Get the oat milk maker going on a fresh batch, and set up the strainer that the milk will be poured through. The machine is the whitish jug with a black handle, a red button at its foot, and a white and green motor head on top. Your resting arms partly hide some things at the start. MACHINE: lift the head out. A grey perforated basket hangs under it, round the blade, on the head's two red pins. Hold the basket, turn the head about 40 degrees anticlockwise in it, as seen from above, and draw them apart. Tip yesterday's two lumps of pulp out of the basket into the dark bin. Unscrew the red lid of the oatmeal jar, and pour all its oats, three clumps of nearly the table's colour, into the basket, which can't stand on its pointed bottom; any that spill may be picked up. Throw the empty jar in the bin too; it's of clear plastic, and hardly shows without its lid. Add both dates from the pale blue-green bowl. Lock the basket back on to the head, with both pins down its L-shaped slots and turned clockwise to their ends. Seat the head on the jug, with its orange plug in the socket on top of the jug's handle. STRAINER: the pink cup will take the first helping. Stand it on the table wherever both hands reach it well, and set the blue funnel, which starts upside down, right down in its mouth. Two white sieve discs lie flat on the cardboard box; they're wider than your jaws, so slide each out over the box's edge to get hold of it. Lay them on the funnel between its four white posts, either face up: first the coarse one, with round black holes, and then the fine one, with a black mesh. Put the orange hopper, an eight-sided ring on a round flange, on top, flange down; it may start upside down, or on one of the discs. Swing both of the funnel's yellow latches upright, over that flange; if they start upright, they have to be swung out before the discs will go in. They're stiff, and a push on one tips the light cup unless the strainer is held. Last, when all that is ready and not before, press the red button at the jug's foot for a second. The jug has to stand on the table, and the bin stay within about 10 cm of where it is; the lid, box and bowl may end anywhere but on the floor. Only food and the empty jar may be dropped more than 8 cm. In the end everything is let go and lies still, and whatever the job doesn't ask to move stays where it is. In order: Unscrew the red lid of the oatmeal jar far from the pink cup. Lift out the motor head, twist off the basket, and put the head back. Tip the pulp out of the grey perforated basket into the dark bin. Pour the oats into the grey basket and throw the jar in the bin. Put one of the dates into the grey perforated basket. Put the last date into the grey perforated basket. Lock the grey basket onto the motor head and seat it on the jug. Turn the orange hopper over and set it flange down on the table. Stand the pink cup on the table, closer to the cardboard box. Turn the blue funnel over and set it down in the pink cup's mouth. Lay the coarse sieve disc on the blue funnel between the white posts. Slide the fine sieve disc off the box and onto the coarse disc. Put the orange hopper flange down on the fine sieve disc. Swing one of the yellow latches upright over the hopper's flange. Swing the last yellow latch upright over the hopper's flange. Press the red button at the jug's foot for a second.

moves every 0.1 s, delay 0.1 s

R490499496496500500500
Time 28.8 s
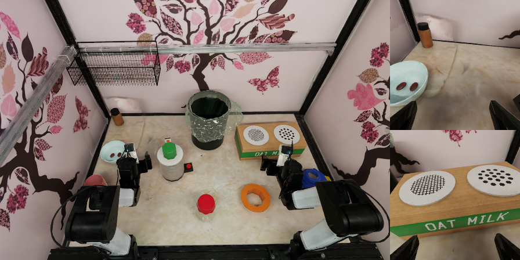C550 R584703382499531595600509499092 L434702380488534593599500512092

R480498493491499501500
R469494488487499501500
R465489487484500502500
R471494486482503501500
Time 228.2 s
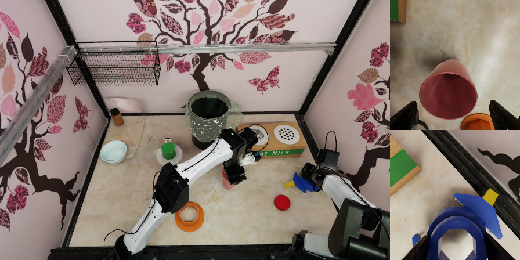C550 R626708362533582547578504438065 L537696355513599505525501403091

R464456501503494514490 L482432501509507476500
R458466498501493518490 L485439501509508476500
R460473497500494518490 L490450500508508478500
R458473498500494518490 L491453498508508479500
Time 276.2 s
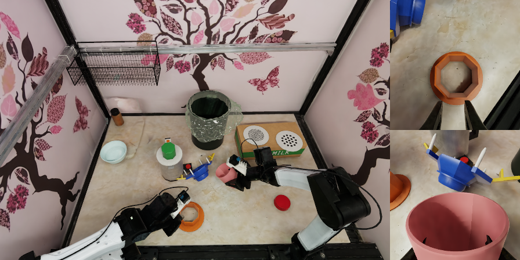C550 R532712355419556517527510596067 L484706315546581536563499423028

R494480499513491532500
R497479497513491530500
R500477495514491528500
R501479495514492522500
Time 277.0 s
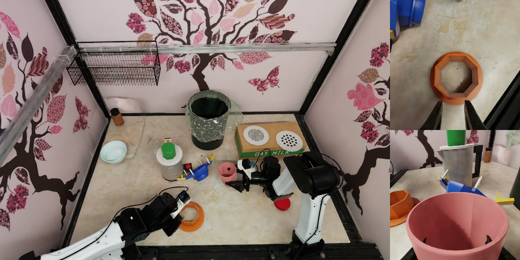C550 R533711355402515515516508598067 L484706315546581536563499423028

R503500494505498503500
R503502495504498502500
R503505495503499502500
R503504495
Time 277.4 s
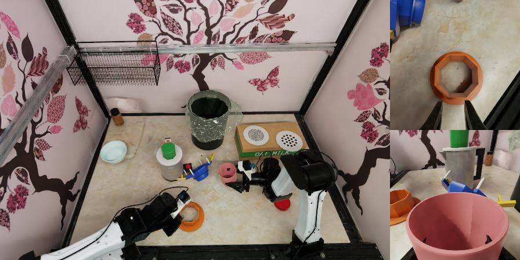C550 R532712354402513514514505599067 L484706315546581536563499423028

R503504496
R503503496
R503502496
R503501496
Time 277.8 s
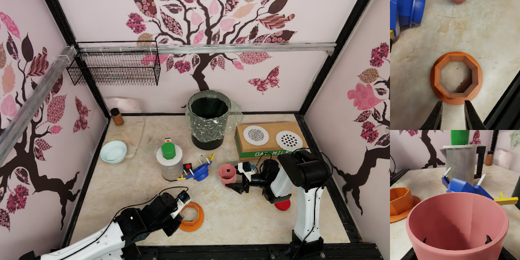C550 R533713354402512514514504599067 L484706315546581536563499423028

R503501497
R503501497
R503501497
R503501497
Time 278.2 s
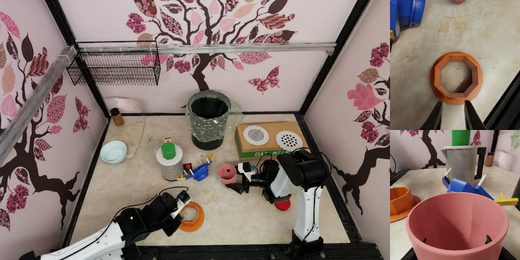C550 R533713354402512513514503599067 L484706315546581536563499423028

R502501497
R501501497
R501501497
R500501498
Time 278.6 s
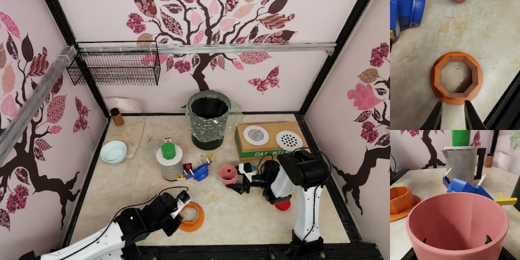C550 R533713354402511514514502599067 L484706315546581536563499423028

hold
hold
hold
R500501499499500500525 L501500509505501500508
R500501500499500500525 L502499517509502499508
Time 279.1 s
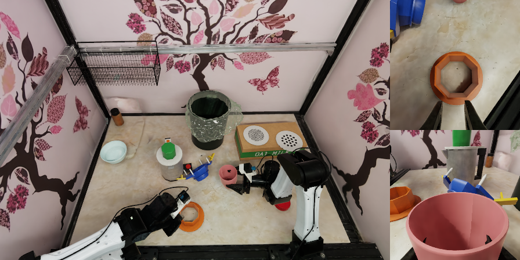C550 R533713353402511514514502599071 L485706315546581537563499422030

R500500500499500500516 L505499530517504498505
L506500541522505498500
L507500545526507499500
L509495548530509498500
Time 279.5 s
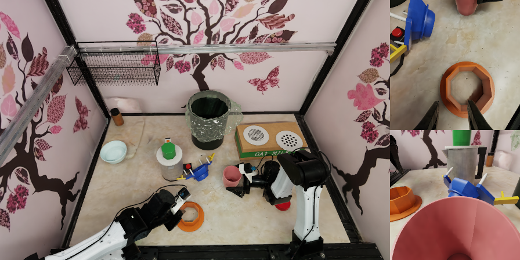C550 R533714353402511513514503599091 L485707323547575546562509422036

R505498500 L510490547532510497500
R509498499 L510486546534511496500
R518496498 L509482545535511496500
R523493496 L508479543536512496500
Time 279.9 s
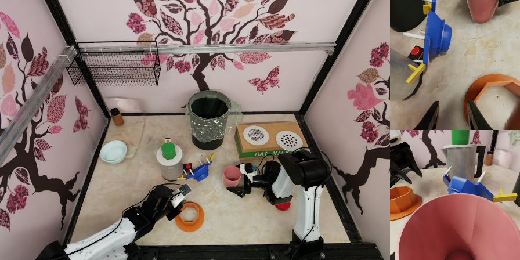C550 R535714353402512514515506599091 L484712335549564559556528422036

R527487495503502500500 L508476536533511496500
R528483494505504500500 L508472530530510496500
R529481494503507500500 L509471519524508495500
R530481495502510500500 L507475511517506495500
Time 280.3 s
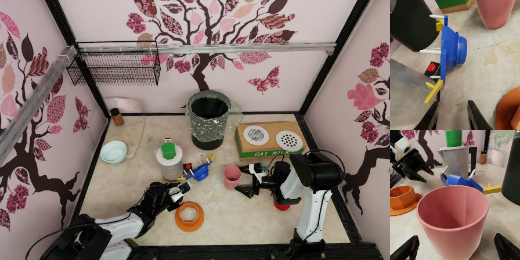C550 R544712352403512519520508598091 L484712345553550568550546427036

R531482500498512502500 L505483503511504496500
R531483504494513504500 L502490500506503498500
R531486509489513507500 L499497499503502499500
R531485511487514509500 L499500498
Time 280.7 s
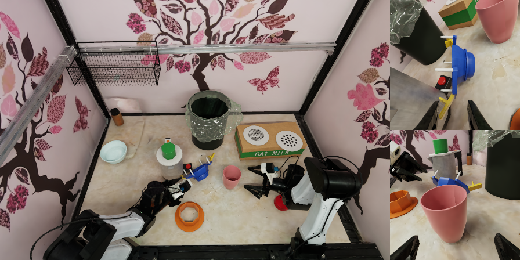C550 R554708353406511533534514593091 L486707347557540571549552431036

R531484513486514511500 L499500498
R530484513485514512500
R530485513484514512500
R530487513483514513500
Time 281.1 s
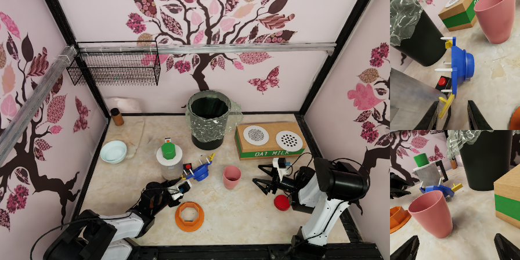C550 R565704358412508546546533582091 L486707347559539571549553431036

R530488513483515513500
R530487514485516513500 L499502500
R531487516486517514500
R532487517486518514500
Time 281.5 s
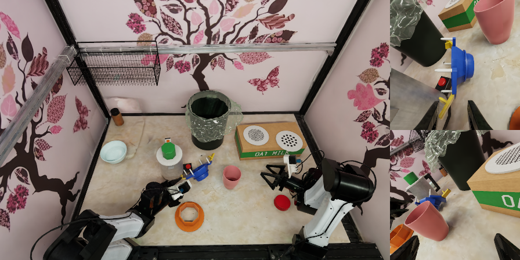C550 R574702362418506557551555566091 L486707347559539571549553431036

R533487517486518514500
R533489517486518515500
R533487518488519515500
R534485518489519515500
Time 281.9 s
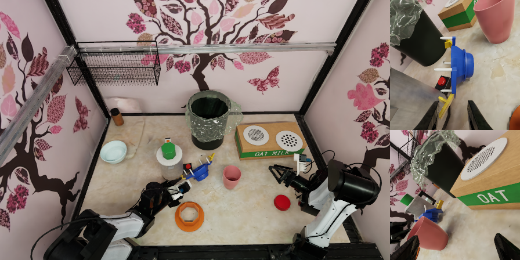C550 R584701366428506569549574546091 L486707347559539571549553431036

R534483519490520515500
R535482519491520515500
R535481519492520515500
R536483518492521516500
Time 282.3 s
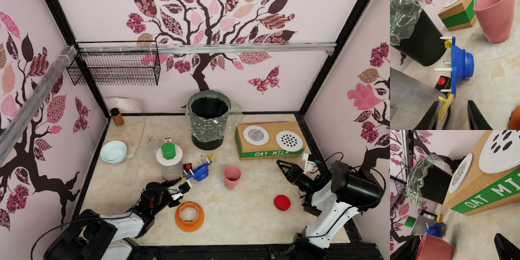C550 R593699371439506579541587526091 L486707347559539571549553431036

R536485517493521517500
R536485517493521518500
R536485516494522518500
R535485515496521516500
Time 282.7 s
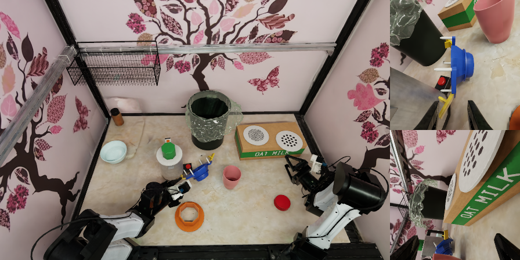C550 R603699374453506588527596507091 L486707347559539571549553431036

R529485513498517511500
R526485511500515509500
R524485511501514508500
R523485510502513507500
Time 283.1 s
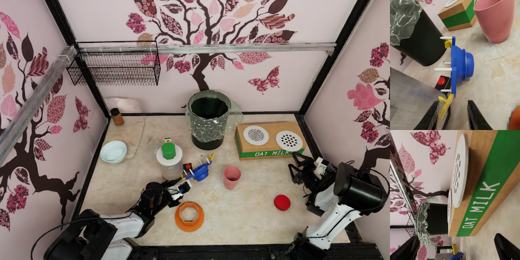C550 R610699377465507593512599497091 L486707347559539571549553431036

R522485509502512505500
R519485509503511502500
R518485508503510502500
R518485508503510502500
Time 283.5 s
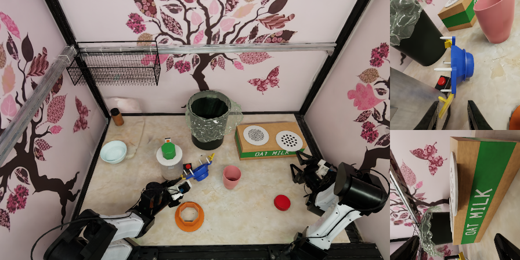C550 R614700378473508596502600492091 L486707347559539571549553431036

R518484508503510503500
R516484508504508501500
R513483507505507499500
R511483506505505497500
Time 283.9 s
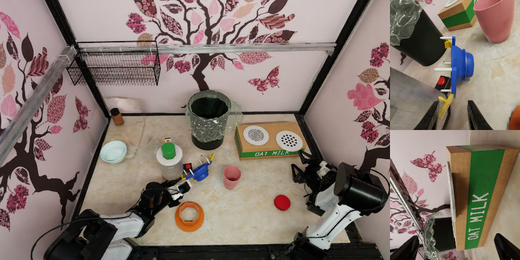C550 R616700378477509597496599490091 L486707347559539571549553431036

R510484505506505496500
R509484505506504495500
R509483505506504495500
R508484505506503495500
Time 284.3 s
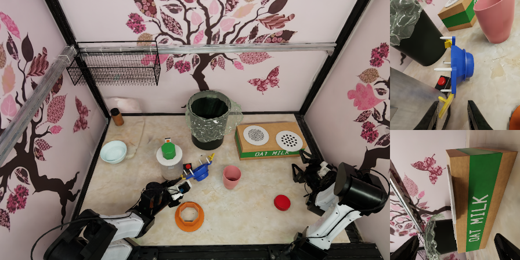C550 R617700379480509597495599490091 L486707347559539571549553431036

R506486504505502496500
R503492502503501497500
R501497500
hold
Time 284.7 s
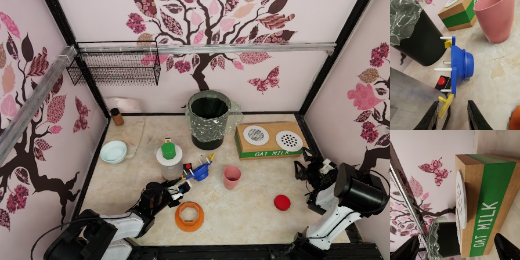C550 R619696380482505598498600494091 L486707347559539571549553431036

hold
hold
hold
R499504503499500499463 L502500503
R499507506499500499463 L505501505
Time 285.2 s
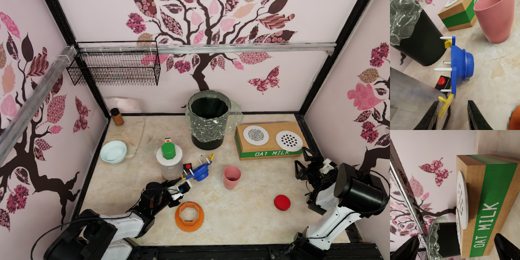C550 R619696380482505598498600495083 L486707347558539571549553430036

R498510513499500500479 L509501509
R498514518 L514497514
R496517520497499501500 L517492518503500499500
R495515520497499502500 L518490519504501498500
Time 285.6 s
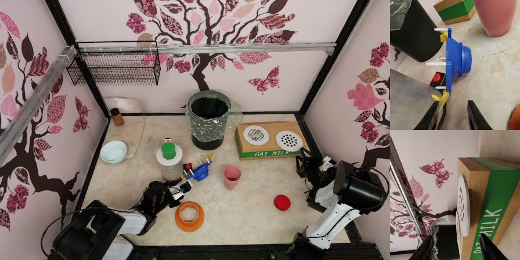C550 R619696383483504598500600496054 L487712348557544570548551429036

R496511519 L517491517504501498500
R495513517497500502500 L515493514504501498500
R495515513496500503500 L513493511504501498500
R496517509496501503500 L512491510504501498500
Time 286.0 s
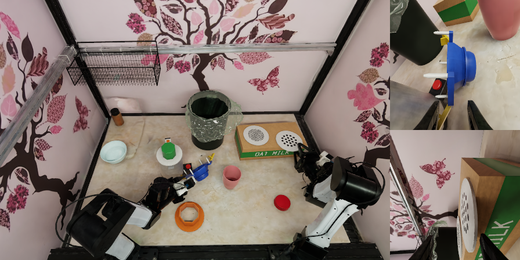C550 R619695389482502598502600498054 L490712352557543570548551429036

R497517508496501504500 L512491511504501498500
R497516507496500504500 L513492511503501498500
R497513506496500503500 L512493509503501499500
R497511504497500503500 L511494508
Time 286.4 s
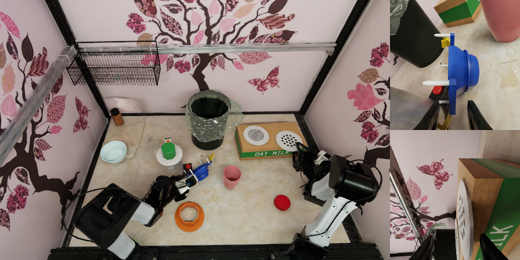C550 R618697391483503598502600498054 L491713355557543570548552429036

R496512503496499503500 L511494508503501499500
R496513502496499504500 L510494507
R496513502496499504500 L509493505502501498500
R496513501496499504500 L507492504503501498500
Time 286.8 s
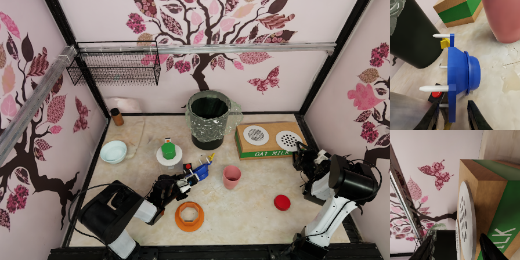C550 R619697392483502599502600498054 L493713356557543570548552429036

R496512501496499503500 L507492504
R498508500497500503500 L507493504
R499505500 L506493503
R500503500 L506494503
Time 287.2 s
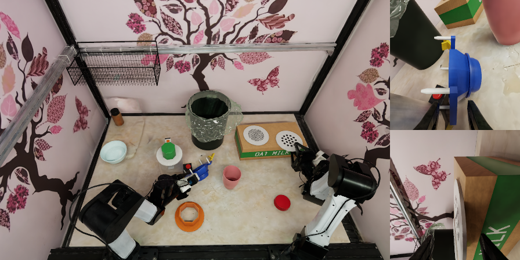C550 R618699392482505598500600495054 L493713356558541571549552430036

R500502500 L504496502
L502498501
hold
hold
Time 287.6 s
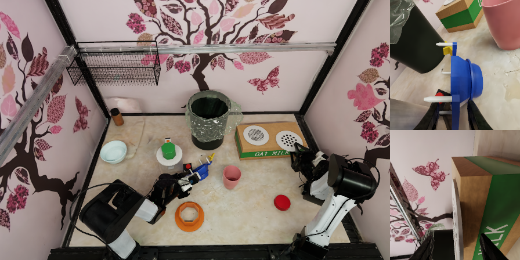C550 R618700392483505598499600494054 L494711357558540571549553430036

hold
L500501499499500501464
L501502498499500501464
L501501498499500501485
L500501499499500500494
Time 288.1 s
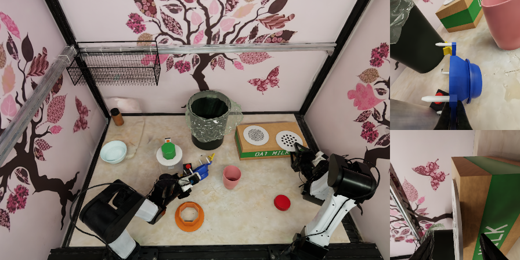C550 R618700392483505598499600494054 L495711357558540571549553431007

L499501499499500500494
L499502499499500500494
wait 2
L500498498
L502495496
L503487494
L505479492
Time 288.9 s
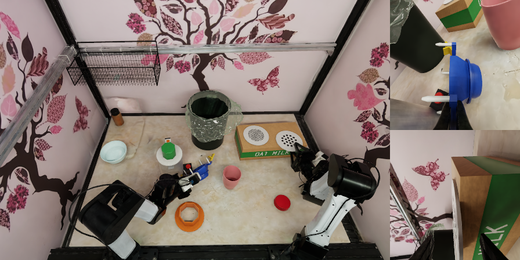C550 R618700392483505598499600494054 L495711356558541571548553430008

L506470492
L506461495503499499493
L509455499506497499493
L511454501508496501493
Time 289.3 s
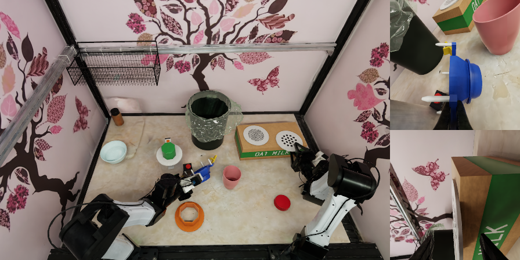C550 R618700392483505598499600494054 L497705352558543569547552428008

L516457504511493503493
L519458508514491505493
L521459511519488508493
L522458515522486510493
